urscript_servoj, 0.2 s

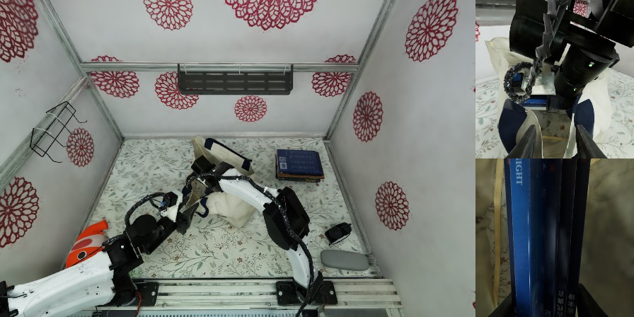R joints 47 117 99 -54 18 -15, 358 -3 110, 44 -1 -90, 76 -52 38, 51. L joints -51 47 21 16 -16 -4, 233 87 218, 81 -56 -16, -57 -82 0, 41. Camera -127 -68 881, 64 -1 -77, -1 -100 0
servoj([0.8125, 2.0504, 1.7322, -0.9400, 0.3137, -0.2587]) # right
rq_move(113) # right
servoj([-0.8978, 0.8195, 0.3684, 0.2759, -0.2835, -0.0618]) # left
rq_move(141) # left

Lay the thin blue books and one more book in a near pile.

servoj([0.7818, 2.0246, 1.7230, -0.9359, 0.3294, -0.2698]) # right
rq_move(117) # right
servoj([-0.8950, 0.8360, 0.3888, 0.2708, -0.2770, -0.0507]) # left
rq_move(255) # left
